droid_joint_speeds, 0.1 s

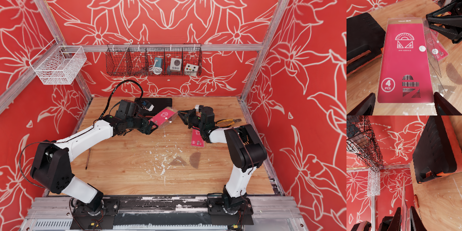R joints 17 100 47 42 -32 85, 424 -90 174, 66 74 -16, -12 -11 -99, 14. L joints -28 86 64 -22 16 3, 346 67 181, 49 -57 -66, -66 -74 15, 80. Camera -197 -51 848, 67 0 -74, -1 -100 0

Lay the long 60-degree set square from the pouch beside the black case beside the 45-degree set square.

[0.02, -0.01, 0.00, 0.00, 0.01, 0.00, 0.85, 0.00, 0.00, 0.00, 0.00, 0.00, 0.00, 0.58]
